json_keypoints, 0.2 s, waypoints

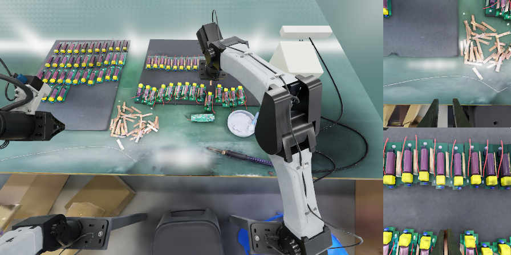R 563 -107 59, 51 -1 -86, -2 -100 1, 6. L 265 330 175, 41 0 -91, 0 -100 0, 19. Camera 81 -45 566, 43 2 -90, 2 -100 -1
{"right": {"points": [501.9, -105.7, 161.9, 563.5, -94.3, 58.7, 563.1, -120.2, 58.8]}, "left": {"points": [215.2, 330.2, 284.1, 264.6, 310.5, 174.7, 264.8, 349.8, 174.8]}}

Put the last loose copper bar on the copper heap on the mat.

{"right": {"points": [501.7, -104.0, 161.7, 562.7, -94.1, 58.3, 562.3, -116.4, 58.3]}, "left": {"points": [215.0, 330.2, 284.3, 264.6, 310.1, 175.0, 264.8, 350.1, 175.1]}}
